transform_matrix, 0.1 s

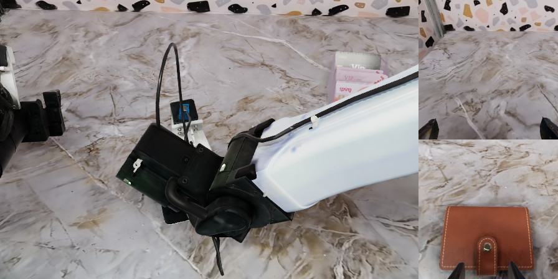R 212 33 54, 67 20 -71, 30 -95 2, 38. L 333 314 97, 95 14 -27, 14 -99 -4, 91. Camera -120 -14 517, 67 4 -74, 5 -100 -1
right matrix: 0.675 0.298 0.675 0.212 0.226 -0.954 0.196 0.033 0.703 0.020 -0.711 0.054; gripper: 0.038
left matrix: 0.277 0.140 0.951 0.333 0.005 -0.989 0.145 0.314 0.961 -0.035 -0.275 0.097; gripper: 0.091

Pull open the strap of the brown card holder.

right matrix: 0.676 0.298 0.674 0.212 0.228 -0.954 0.193 0.032 0.701 0.023 -0.713 0.054; gripper: 0.039
left matrix: 0.276 0.140 0.951 0.333 0.005 -0.989 0.144 0.314 0.961 -0.036 -0.274 0.097
